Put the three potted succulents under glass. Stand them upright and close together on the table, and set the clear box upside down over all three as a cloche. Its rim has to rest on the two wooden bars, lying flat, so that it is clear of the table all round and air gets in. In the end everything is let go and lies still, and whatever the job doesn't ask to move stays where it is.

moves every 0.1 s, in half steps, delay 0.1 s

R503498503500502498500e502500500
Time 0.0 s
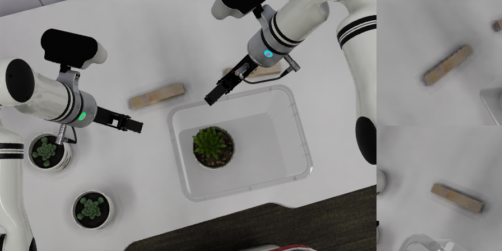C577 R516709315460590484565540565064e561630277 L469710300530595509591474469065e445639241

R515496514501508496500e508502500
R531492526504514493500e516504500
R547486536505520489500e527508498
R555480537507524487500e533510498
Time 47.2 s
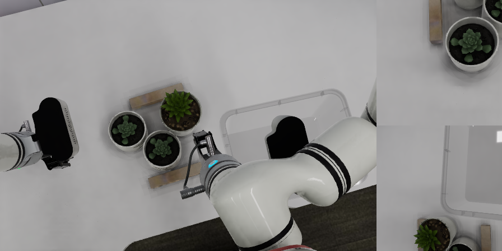C577 R507687281489593535528537411044e558620282 L439725294514595527529522407058e411627225

R508504502496506499500e504502501
R521514505488520499500e518508500
R539528507477542501500e539516501
R560542506467564502500e560524498
R578550502456582504500e582528492
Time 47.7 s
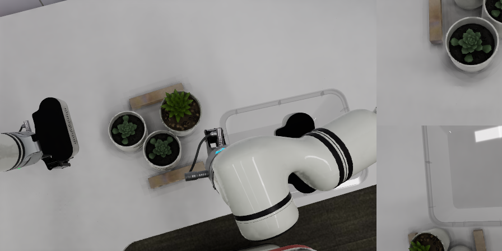C577 R513691282495597523502523403044e566623281 L439725294514595527529522407058e411627225

R591554497450598505500e598532484
R598552492445610506500e609532472
R601548489441620507500e618530460
R603542491441630507500e621526446
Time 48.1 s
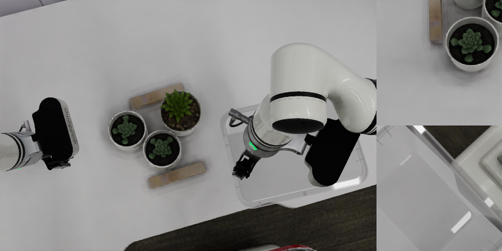C577 R530701281492599488433486427044e585629276 L439725294514595527529522407058e411627225

R605534498443636507500e621518432
R611526509446636510500e617510420
R620518522451636509500e609500412
R631510530457632508500e597490410
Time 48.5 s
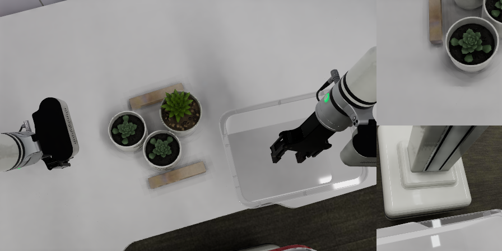C577 R550705284462588472408468522044e607631262 L439725294514595527529522407058e411627225

R638504534466622506500e583482408
R647500532472610504500e569478413
R641494529478596505500e555474422
R626492521485580503500e542474436
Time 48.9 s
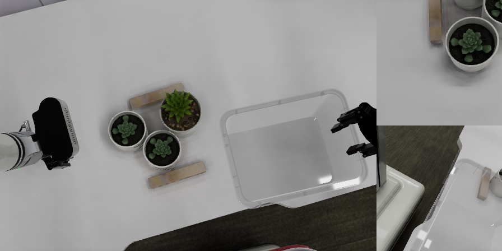C577 R577704292443582494455475586044e621628246 L439725294514595527529522407058e411627225

R600492513489558502500e528480451
R563494504496534501500e517488471
R526498502498514500500e507494487
R504498501
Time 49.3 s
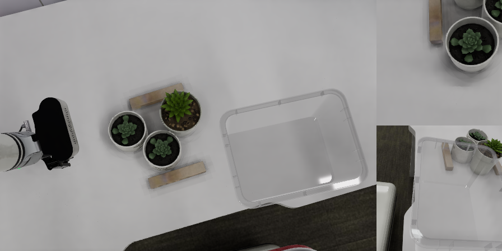C577 R591703293443582506481479596044e626625239 L439725294514595527529522407058e411627225

hold
hold
hold
hold
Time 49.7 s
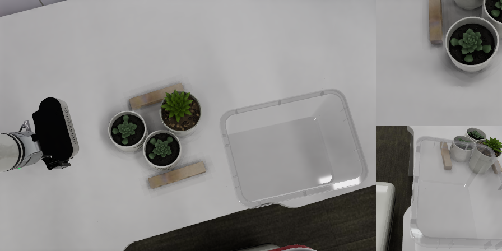C577 R591703293443582506481479596044e626625238 L439725294514595527529522407058e412629225

L532506495500502498500e507510497
L614516479503508488500e523530497
L720520457503518476500e548554497
L795498441507522463500e566568497
L699486464506514473500e546544498
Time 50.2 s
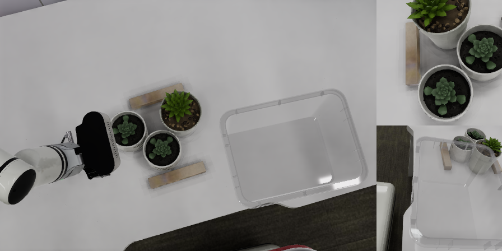C577 R591703293443582506481479596044e626625238 L474727287529592527524521405058e418635225

L692462460507512471500e548540495
L700444454509508469500e553540494
L695438449508512467500e548536495
L582468482504506484500e521516497
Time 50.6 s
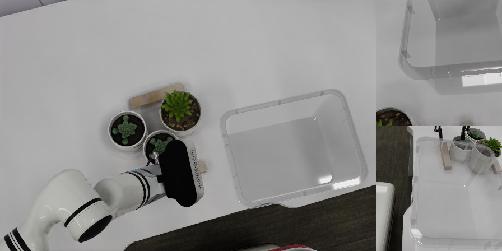C577 R591703293443582506481479596044e626625238 L511718279549582529522521405058e426642224

L515494497
hold
hold
hold
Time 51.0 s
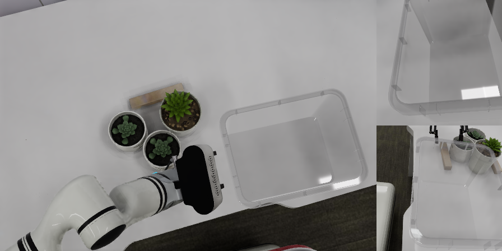C577 R591703293443582506481479596044e626625239 L513717279550582529522521405058e429644224

R498510501500500500519 L504506501500500500507
R494520501500500500519 L506510501500500500507
R490528500500500500513 L506510501500500500505
R490528500 L508510502
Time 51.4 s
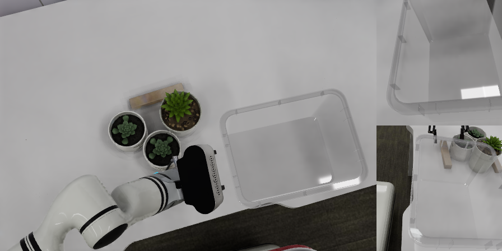C577 R590706294443582506481479596062e625626239 L513719279550582529522520405063e429644224

R489528502 L507510504
R489526502 L507510504
R487526501 L507510504
R490528500 L508512502
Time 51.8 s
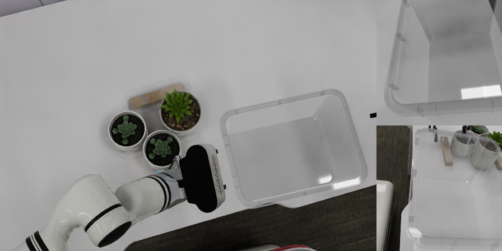C577 R588711294443582507481479596063e623629240 L514721280549582529522520405064e431645224

R490528500 L508510502
R490528500 L508510502
R487526501 L507510504
R487528501 L507510504e502494511
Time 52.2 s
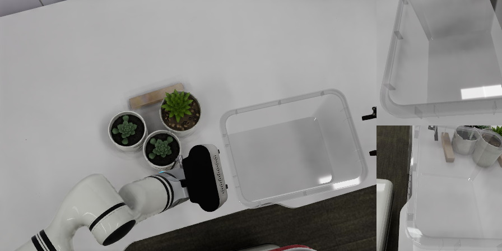C577 R586716294443582507481479596063e621631241 L515723280550582529522520405064e432645225

R487528501 L507510504e501494513
R490528500 L506510508
R490526500 L505510505
R488526499 L510508502
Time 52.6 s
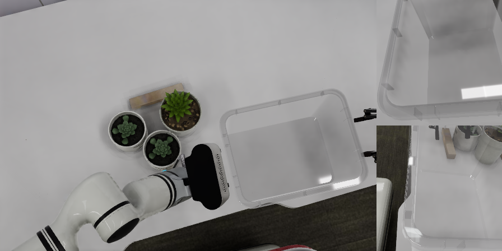C577 R584722294443582507481479596063e619634242 L516726281549582529522520405064e433645227

R485526501 L510510502
R484526500 L509510504
R484524500 L510510502e503494513
R484524500 L509508504e503494515
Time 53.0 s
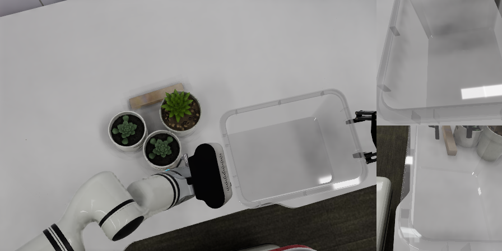C577 R581726295443582507481479596063e616636244 L518728281550582528522520404064e435645227

R488516499 L503504505
R486506497 L509500506
R482502496 L518500504
R481502494 L521498505
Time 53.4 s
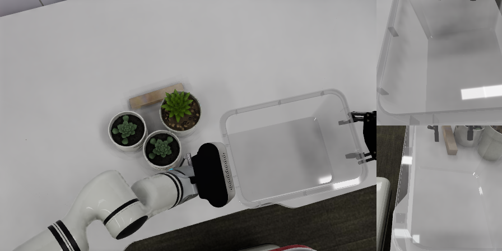C577 R578728295443582507481479596063e615637244 L519728282550582529522520405064e436644229

R483502492 L520500503
R481502492 L522498503e510494517
R476500490 L528494502e510492519
R478500491 L527488506503504495500
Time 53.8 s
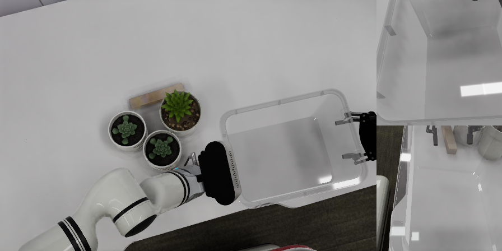C577 R578729295445583508482479596063e615637242 L520730282547584528522520404064e438644231

R478494491499498506500 L526480504504502493500
R478488489499496506500 L526474502504502493500
R478478489499496506500 L526466502504502493500
R479470491497496505500 L526458502504502493500e492486517
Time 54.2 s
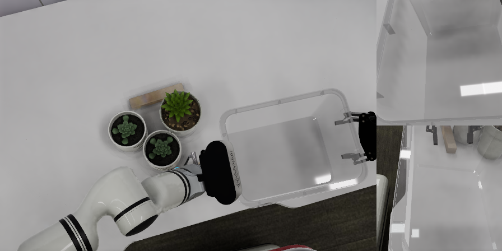C577 R578728295445583508482478596063e616637241 L519729282547584528522520405064e438643232

R482466490497496505500 L528454502504502493500e490484518
R481466492499498506500 L527450506504504493500
R480476489499498506500 L526464504504504493500
R478486489499496506500 L526476504504502493500
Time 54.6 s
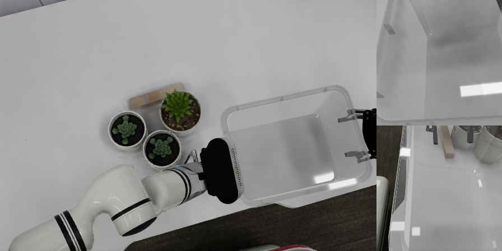C577 R578723295445583508482479596063e617636240 L520724282547584529522520405064e436641234

R478492489496496507500 L526482502502502492500
R480494489496496507500 L527482500502502492500
R479492491499496506500 L526482502504502493500
R478492491499498506500 L526482504504502493500
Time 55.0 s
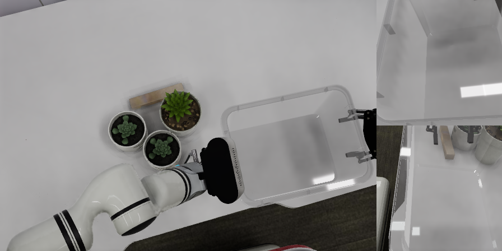C577 R578723295445583508482479596063e618636240 L519724282547584529522520405064e436641235

R480492489499498506500 L526482502502502492500
R480494489497496505500 L528480502502502492500
R479494491499496506500 L526480502502502492500
R479494491499496506500 L526482502504502493500
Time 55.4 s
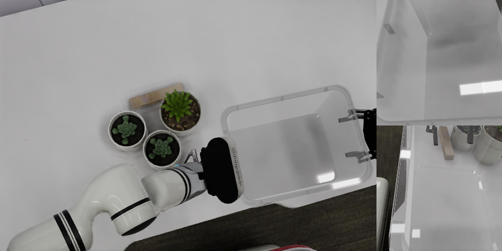C577 R578723295445583508482479596063e618636239 L520724282547584528522520405064e436641235

R479494491499498506500 L526482502504502493500
R479494491497498505500 L526482502502502492500
R479494491497498505500 L526482502502502492500
R479494491499496506500 L526482502502502492500
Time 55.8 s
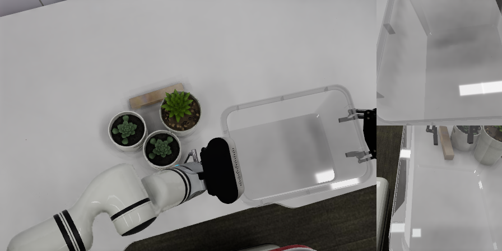C577 R578723295445583508482479596063e618636239 L520724282547584528522520404064e436641235

R478494491499496506500 L526482502504502493500
R478494491499496506500 L526482502504502493500
R478494491499498506500 L526482502502502492500
R479494491497498505500 L526484502502502492500
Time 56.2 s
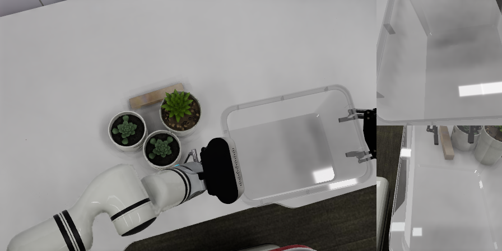C577 R578723295445583508482479596064e618636239 L520724282547584529522521405064e436641235

R479494491497496505500 L526482502502502492500
R479494491499496506500 L526482502504502493500
R479494491499496506500 L526482502504502493500
R479494491499498506500 L526482502502502492500
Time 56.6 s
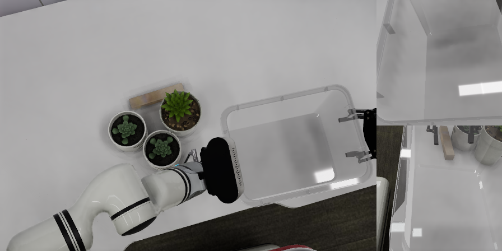C577 R578723295445583508482479596064e618636239 L519724283546584529522521405064e436641235

R479494491499498506500 L526482502502502492500
R479494491499496506500 L526482502504502493500
R478494491499496506500 L526482504504502493500
R478494491497498505500 L526484502502502492500
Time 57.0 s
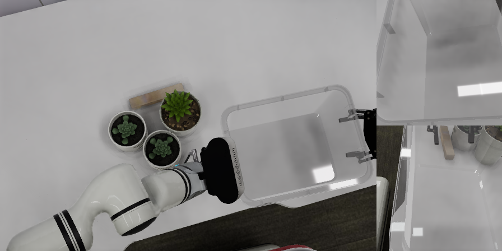C577 R578723295445583508482479596064e618636239 L520724283547584529522521405064e436641235

R478494491497498505500 L526484502502502492500
R479494491499496506500 L526482502502502492500
R479494491499496506500 L528482502504502493500
R479494491499498506500 L528482502504502493500
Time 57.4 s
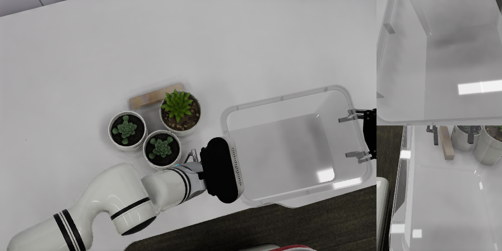C577 R578723295445583508482479596064e618636239 L519724283546584528522520405064e436641235

R479494491499498506500 L526482502502502492500
R479494491497496505500 L527482500502502492500
R479494491497496505500 L526482502502502492500
R478494491499496506500 L526482502504502493500
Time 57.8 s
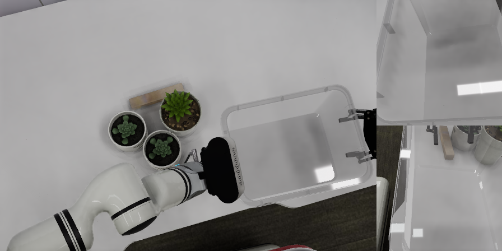C577 R578723295445583508482479596064e618636239 L520724283546584528522520405064e436641235

R478494491499498506500 L526482502504502493500
R480494489499498506500 L527482500502502492500
R480494489497496505500 L527482500502502492500
R479494491497496505500 L527482500502502492500
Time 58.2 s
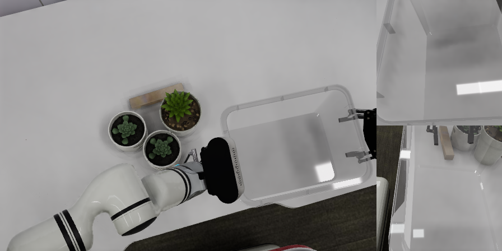C577 R578723295445583508482479596064e618636239 L520724282546584528522520405064e436641235

R479494491499496506500 L526482502502502492500
R479494491499498506500 L526482502502502492500
R472484489497496512500 L520472501505504487500
R466474488496494518500 L513464499506504481500
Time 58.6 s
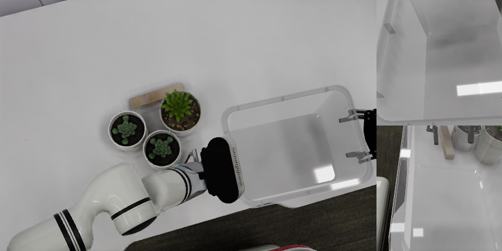C577 R578722295444583508482479596064e618635240 L519724282548583528521520404064e434640234

R462468487495494519500 L509458496505504479500
R462466487496494518500 L509456498505504481500
R462466487496494518500 L507456497506504481500
R462464487496494518500 L507456497506502481500
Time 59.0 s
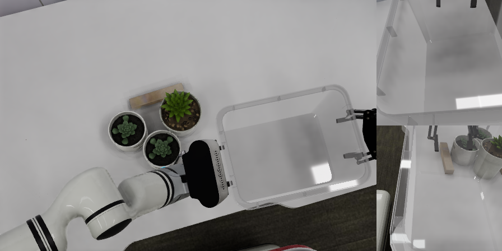C577 R575718293437578505482479596064e618635241 L516719281555578529521520404064e427638232

R461464489496494518500 L507456497504502482500
R463464489498494518500 L509454498504504482500
R463464489498494516500 L509454498506504483500
R464464488496494516500 L506452499506502483500
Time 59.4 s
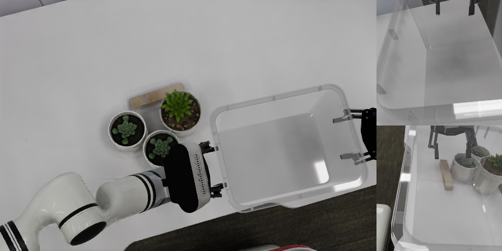C577 R571713292432573503482479596064e618635242 L513714280561574529521520404064e420634230

R464462488496494516500 L505454497506502483500
R463462489498494518500 L504454499506502483500
R463464489498494516500 L504454499506502483500
R463464489498494516500 L504454499506502485500
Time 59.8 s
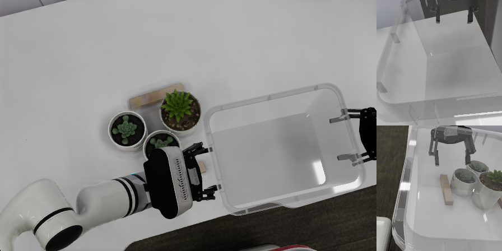C577 R568708291427569500481480596064e618634243 L511709278567569530522520404064e415628230

R463462489498494516500 L504454501506502485500
R463462489500494516500 L504454501508504485500
R463460491502496517500 L501452504509502486500
R463462489502496517500 L501454504509502486500e479532433
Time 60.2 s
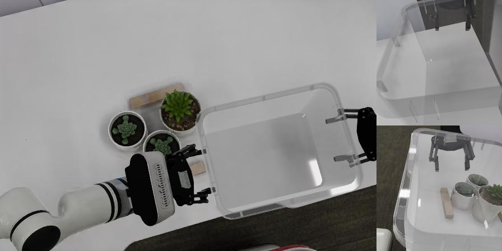C577 R565704290423564499481478596064e618634242 L508704277571564531522522405064e410623229

R462464487506494518500 L502456500513504487500e480560401
R459462482508492518500 L501464480506500483500e487552405
R462464477508492518500 L503468480508500485500
R466466480510492519500 L504468484511502488500
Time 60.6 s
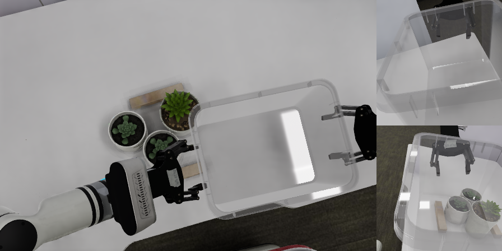C577 R561698290418558502482471594064e618635240 L504698278574557536521531407064e407628216

R466466478510492517500 L504466484511502488500
R466466480510492517500 L503466486513502489500
R466466480512490517500 L501466486513504489500
R466468478512490517500 L502466484513504489500
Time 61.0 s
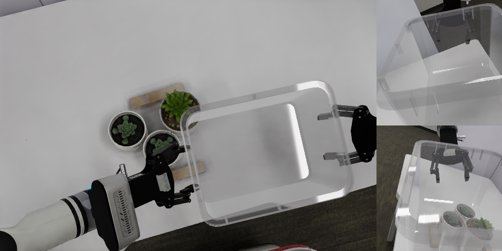C577 R558694289414551505482461591064e617637236 L501694277577550540520540411064e407632204

R466468478510490517500 L502468484512504491500
R469470476511490515500 L504468484512504491500
R468468478513490515500 L504464484517506490500
R470470479513490515500 L504466484515506489500
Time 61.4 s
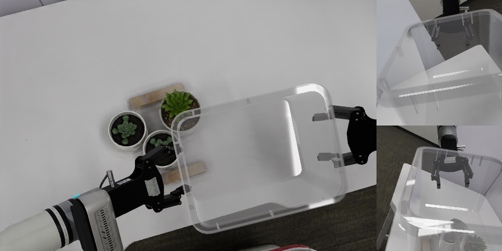C577 R554689288410543507483451586064e616638234 L497689275579543544519551416064e409634195

R468470478515490516500 L502470484514506491500
R468468478517490516500 L502466484518508492500
R469470476515490516500 L502468484517508490500
R470470479515488516500 L502468482517508490500
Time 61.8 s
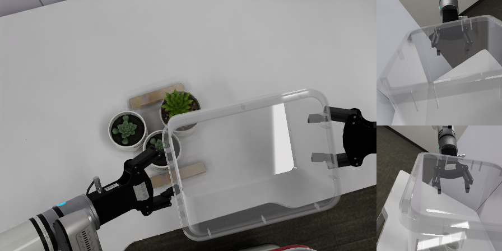C577 R550685286407535508484441579064e615640232 L493685274581535546518561423064e412637188

R470470479517488516500 L502468484518508492500
R470470481517490516500 L502466484520508492500
R470470481519488515500 L502466484522510493500
R470472479521488515500 L502466482522512493500
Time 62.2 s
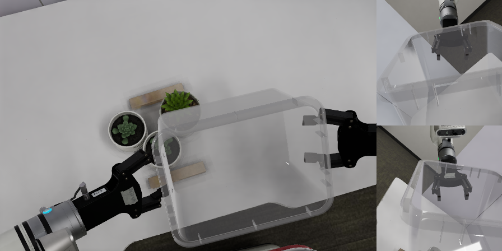C577 R546680285404527507486429569064e613642231 L490680273583527548516572432064e415638184

R470472481521488515500 L500468482522512493500
R470472481521488515500 L500468482524512493500
R470472481523486516500 L500468484526512494500
R469472483525486516500 L500470484528514496500
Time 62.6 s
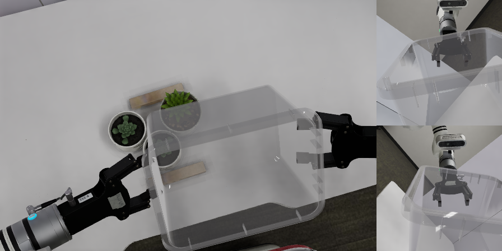C577 R542675283402517505488418556064e610644232 L486676271586518547513582445064e417640184

R471474483525486514500 L500470484528514496500
R471474483527484515500 L500470484530514497500
R471474483527484515500 L498470483531516497500
R469474483529484515500 L497470485535516500500
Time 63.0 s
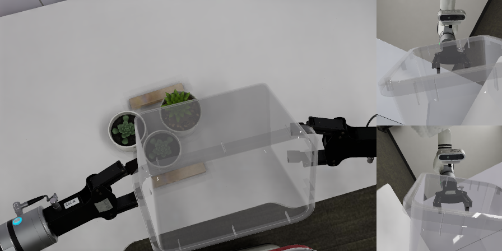C577 R538671282400508500492408538064e608645235 L482672269589508544510592463064e418641187

R469476483534484514500 L497472487536516502500
R471478483534484514500 L497476485536518502500
R471480483534482512500 L499476485536518502500
R473482485534482512500 L499478487536518504500
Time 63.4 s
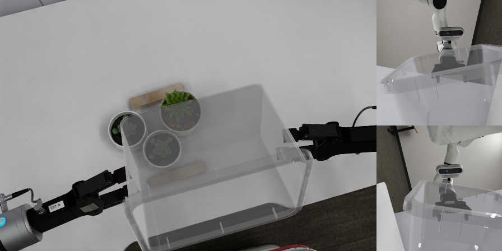C577 R534667280400501492498401513064e605646240 L479667268593501537504599488064e417642193

R475484486535482510500 L498482489536518506500
R475488486535482508500 L500484490535518508500
R476490486537482509500 L500486490537518509500
R478494489537484507500 L502490490537518509500e503500542
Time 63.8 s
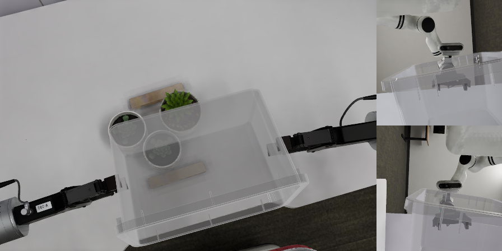C577 R531664279401498484504401490064e603645246 L476665267595498530498599511065e416641200

R478494491536484506500 L502492492535516510500
R481496492536484506500 L505494495535516510500
R481498494538486505500e497486530 L505496497536516512500
R481498495536486502500e500484529 L501496502534514512500
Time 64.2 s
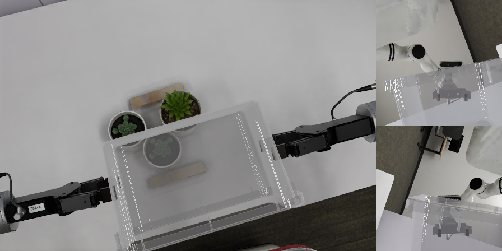C577 R528664277404501473511408461064e601643253 L474664265598501519492592539065e415639208

R480496506536486502500 L503496503534514514500
R479498510536486502500 L501500502533516516500
R482502508536486502500 L501502504533516516500
R482504508537486500500 L502502511533514516500
